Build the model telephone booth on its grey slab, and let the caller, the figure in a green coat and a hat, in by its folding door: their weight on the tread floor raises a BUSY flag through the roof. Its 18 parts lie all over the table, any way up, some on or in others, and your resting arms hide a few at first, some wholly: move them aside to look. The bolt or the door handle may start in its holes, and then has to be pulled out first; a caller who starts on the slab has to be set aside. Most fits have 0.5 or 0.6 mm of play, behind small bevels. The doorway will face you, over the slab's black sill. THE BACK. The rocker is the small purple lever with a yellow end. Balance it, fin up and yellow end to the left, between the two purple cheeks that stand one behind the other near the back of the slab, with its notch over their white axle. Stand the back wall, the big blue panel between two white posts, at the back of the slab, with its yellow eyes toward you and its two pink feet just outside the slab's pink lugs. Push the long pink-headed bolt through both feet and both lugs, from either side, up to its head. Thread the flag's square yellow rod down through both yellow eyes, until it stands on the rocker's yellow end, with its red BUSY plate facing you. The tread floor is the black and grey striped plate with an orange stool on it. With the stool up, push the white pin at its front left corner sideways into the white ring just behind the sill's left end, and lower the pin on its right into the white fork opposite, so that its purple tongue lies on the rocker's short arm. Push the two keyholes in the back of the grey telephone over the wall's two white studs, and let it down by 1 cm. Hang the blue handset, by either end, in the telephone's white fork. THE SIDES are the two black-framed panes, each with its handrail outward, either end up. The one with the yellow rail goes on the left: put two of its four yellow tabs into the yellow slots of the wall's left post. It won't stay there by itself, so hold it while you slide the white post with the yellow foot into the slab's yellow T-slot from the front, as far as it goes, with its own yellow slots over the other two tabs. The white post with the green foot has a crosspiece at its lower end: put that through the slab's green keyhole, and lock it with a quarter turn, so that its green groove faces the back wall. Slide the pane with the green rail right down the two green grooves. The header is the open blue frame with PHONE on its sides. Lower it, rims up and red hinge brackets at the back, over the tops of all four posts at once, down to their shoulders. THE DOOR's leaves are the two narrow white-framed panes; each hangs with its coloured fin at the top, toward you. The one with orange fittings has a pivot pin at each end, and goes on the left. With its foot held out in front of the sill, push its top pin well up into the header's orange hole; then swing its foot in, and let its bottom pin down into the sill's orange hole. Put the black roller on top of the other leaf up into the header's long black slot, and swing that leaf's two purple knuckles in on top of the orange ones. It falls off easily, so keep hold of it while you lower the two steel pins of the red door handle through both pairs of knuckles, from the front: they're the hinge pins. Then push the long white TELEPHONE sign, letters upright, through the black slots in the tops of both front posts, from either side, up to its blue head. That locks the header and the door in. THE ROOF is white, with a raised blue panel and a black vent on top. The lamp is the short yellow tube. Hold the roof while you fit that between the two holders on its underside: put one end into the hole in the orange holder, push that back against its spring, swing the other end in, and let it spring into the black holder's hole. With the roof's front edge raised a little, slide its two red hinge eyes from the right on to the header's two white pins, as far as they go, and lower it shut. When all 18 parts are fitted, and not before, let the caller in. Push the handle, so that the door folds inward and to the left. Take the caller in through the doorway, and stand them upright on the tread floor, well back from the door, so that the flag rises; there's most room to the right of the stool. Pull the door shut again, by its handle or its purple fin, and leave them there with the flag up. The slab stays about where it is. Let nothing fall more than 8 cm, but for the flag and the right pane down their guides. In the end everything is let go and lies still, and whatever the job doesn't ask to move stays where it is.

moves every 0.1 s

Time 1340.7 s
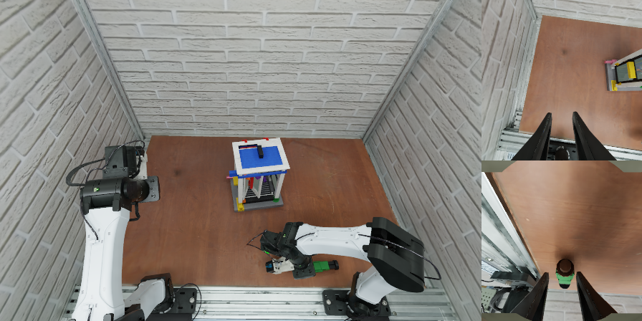C551 R560715310537593499490505599039 L435653347493583555599499515028

R495511503502499503500
R496511503502499503500
R497511503502499503500
R498512502502499502500
R498510503502499502500
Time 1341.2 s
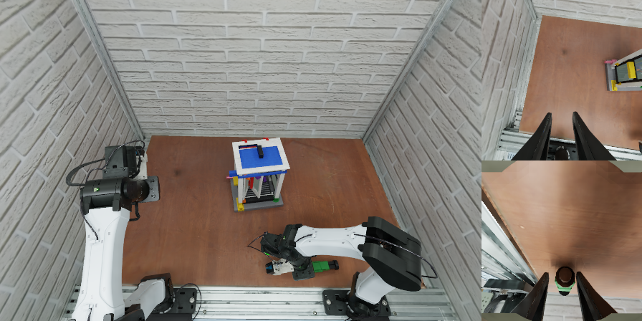C551 R561718310537593499489505599039 L435653347493583555599499515028

R497507503502499502500
R496505503502499502500
R496504503
R497503503
R497503503
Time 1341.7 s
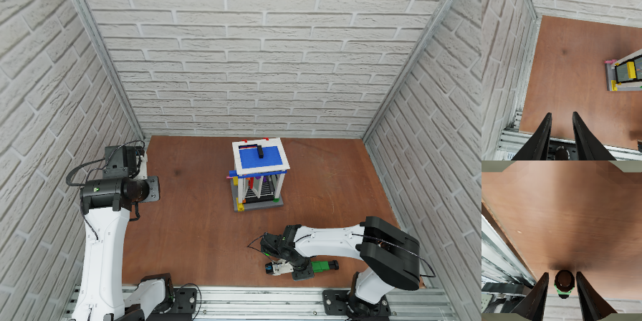C551 R560720310536593499489505599039 L435653347493583555599499515028

R498502502
R499501502502500501468
R500501501501500500468
R500500501501500500484
R499500501501500500490
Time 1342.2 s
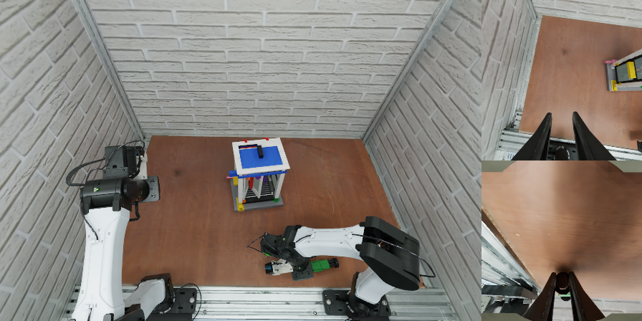C551 R560720310535594500489504599018 L435653347493583555599499515028

R500500501501500500490
R500500502501500500490
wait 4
R500494501
R500488501
R500482501
R500476501
R501471500
R506469498
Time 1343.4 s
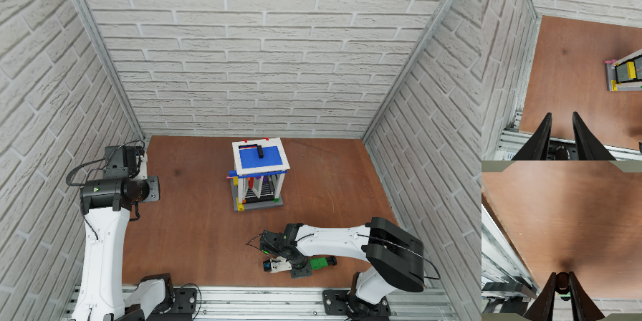C551 R557717311532595502489501599018 L435653347493583555599499515028

R510469496498500496490
R512469495497500495490
R511475495497500495490
R510480495498500495490
R510485495498500495490
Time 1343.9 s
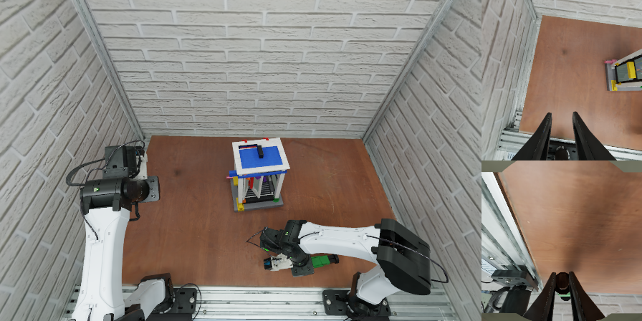C551 R558712311533594502489502599018 L435653347493583555599499515028

R509486496498500496490
R508487496498501497490
R508487496498501497490
R507489496498500497490
R507492496498500497490
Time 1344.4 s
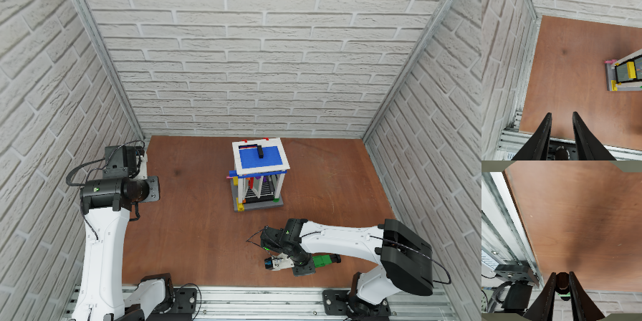C551 R559709311534594501489503599018 L435653347493583555599499515028

R506495497
R504498497
R502499499
hold
hold
